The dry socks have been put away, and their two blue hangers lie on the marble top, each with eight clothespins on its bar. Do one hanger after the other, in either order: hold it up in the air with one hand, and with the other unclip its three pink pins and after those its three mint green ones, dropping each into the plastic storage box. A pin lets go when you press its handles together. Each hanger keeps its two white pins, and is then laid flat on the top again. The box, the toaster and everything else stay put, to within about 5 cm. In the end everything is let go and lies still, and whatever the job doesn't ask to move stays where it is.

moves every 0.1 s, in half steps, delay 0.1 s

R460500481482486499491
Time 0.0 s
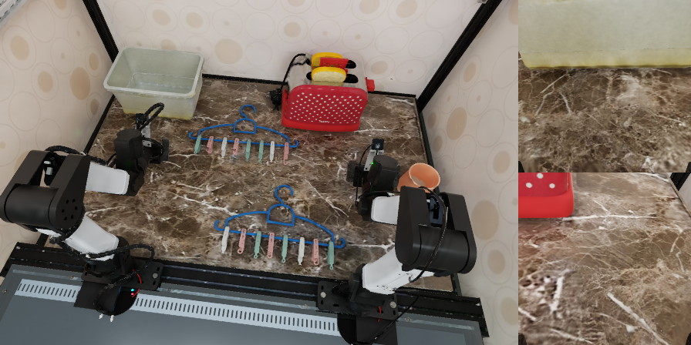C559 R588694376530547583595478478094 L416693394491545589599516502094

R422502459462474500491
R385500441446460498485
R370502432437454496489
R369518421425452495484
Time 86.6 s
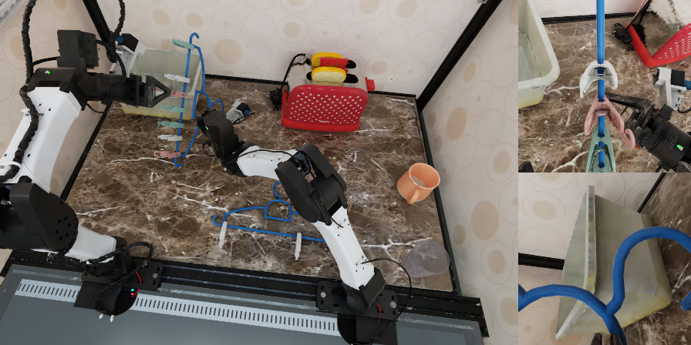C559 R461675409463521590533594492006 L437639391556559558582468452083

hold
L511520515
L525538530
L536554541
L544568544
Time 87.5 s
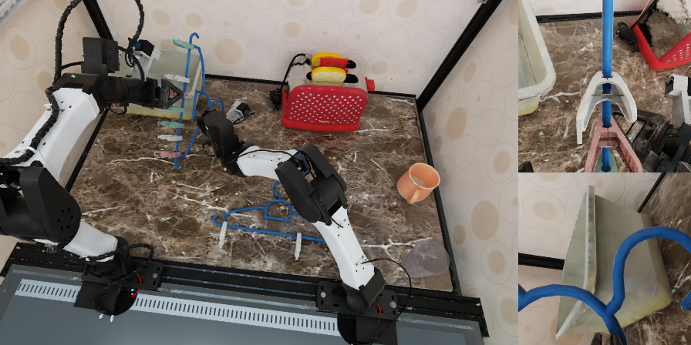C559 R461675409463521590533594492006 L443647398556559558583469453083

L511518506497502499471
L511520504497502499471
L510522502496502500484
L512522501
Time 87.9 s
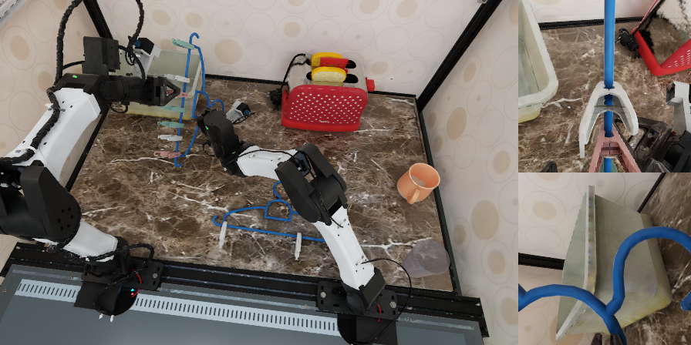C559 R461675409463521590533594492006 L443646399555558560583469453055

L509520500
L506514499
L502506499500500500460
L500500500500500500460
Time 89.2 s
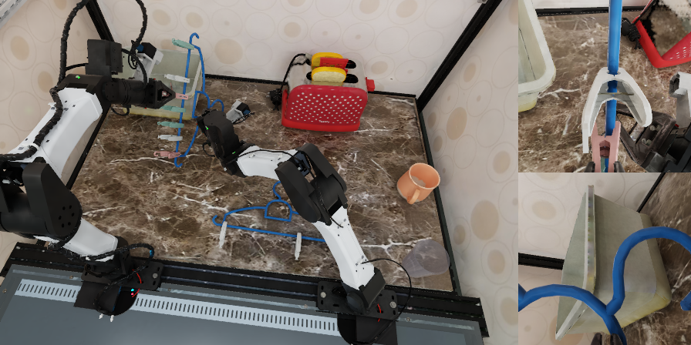C559 R461675409463521590533594492006 L442649397556561556583467455012

L398438487511500510490
L399482524509504516490
L428518564506506519490
L454538587502506519490
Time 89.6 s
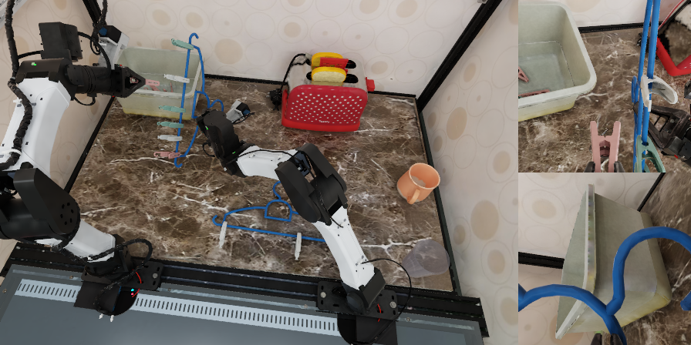C559 R461675409462521590533594492006 L425639399550560563586474457012

L480534595504504518490
L486516599510502517490
L488518618514498522490
L486530634515496524490
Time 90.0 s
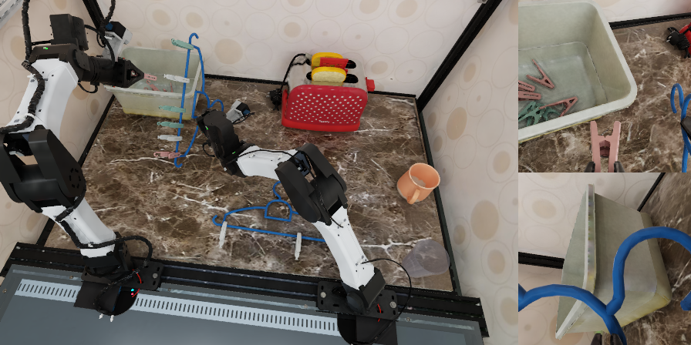C559 R461675409462521590533594492006 L420647415546564561588479457012

L483548642516496526490
L482560638513494525490
L482550614513494523490
L482534596514494520490
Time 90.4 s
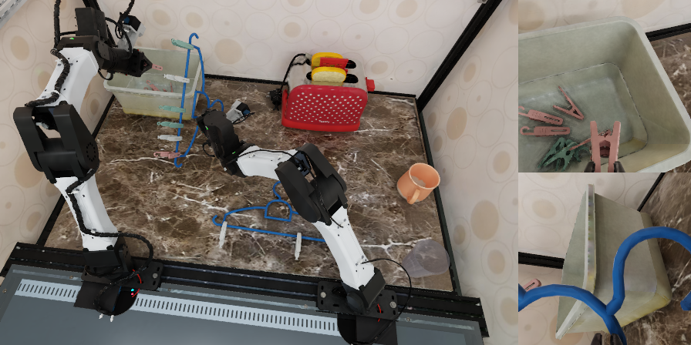C559 R461675409462521590533594492006 L419657436538567564590490458012

L489508558513498514490
L491490533513500509490
L493484514510500507490
L494484511509500505490
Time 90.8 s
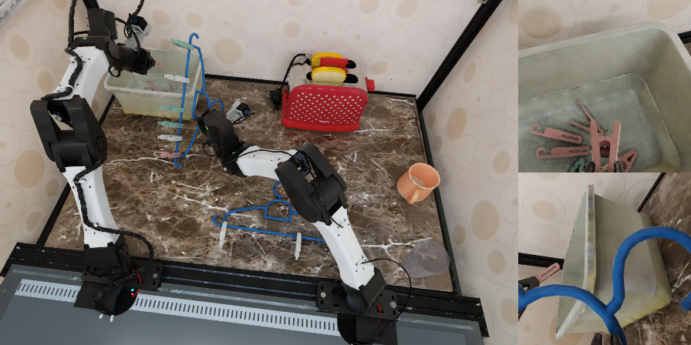C559 R461675409463521590533594492006 L418662444533567567591496459012

L495484509506502504490
L497484508506502504490
L499486507506502504490
hold
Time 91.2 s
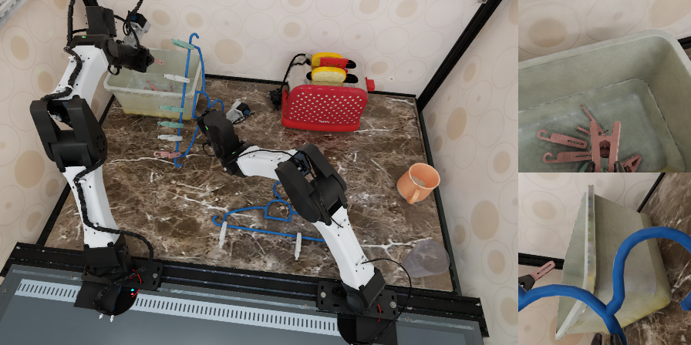C559 R461675409463521590533594492006 L417660445532566568591499459012

L498504501
L500504500
L500504500
L500504500
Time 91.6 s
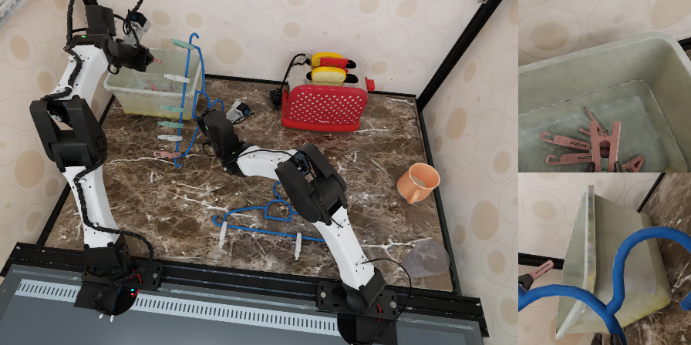C559 R461675409463521590533594492006 L417660445532565569591500459012

L500504500
L500504500
L499504498
L499504498
L499506498
L499504498499500498540
L501502497497500499540
L498500477497500497540
L497496455495500494535
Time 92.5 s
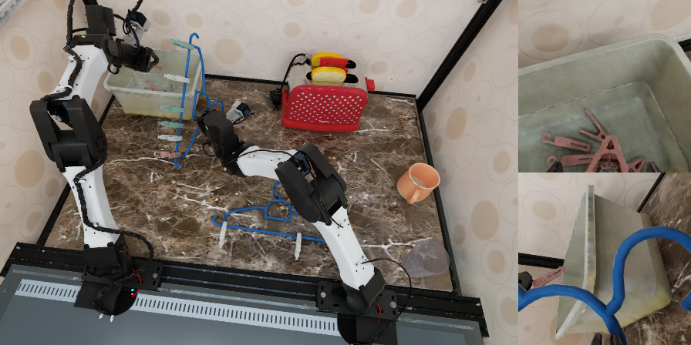C559 R461675409463521590533594492006 L417660446532565569591500459052

L496490425496502491529
L499456406501504488512
L494424395509504485500
L491416394512504483500
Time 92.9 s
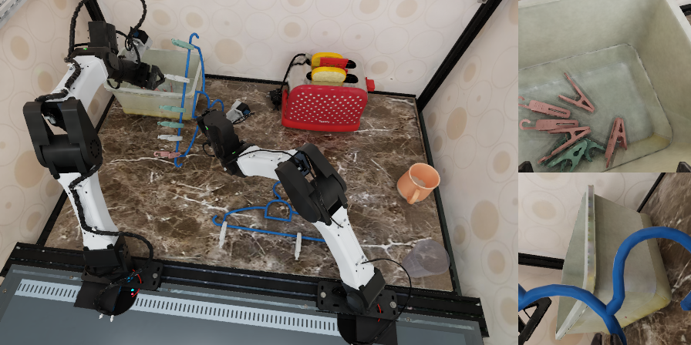C559 R461675409463521590533594492006 L418667434534571562591493458084

L493436384510506482500
L496458376506508480500
L497476363502508479500
L498482356502510479500
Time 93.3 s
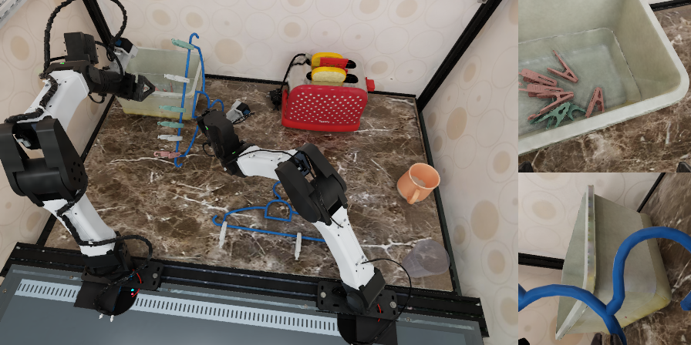C559 R461675409463521590533594492006 L416661418539567563590488458084

L499484344503510477500
L503488338503512477500
L511498332500512476500
L521504330497514475500
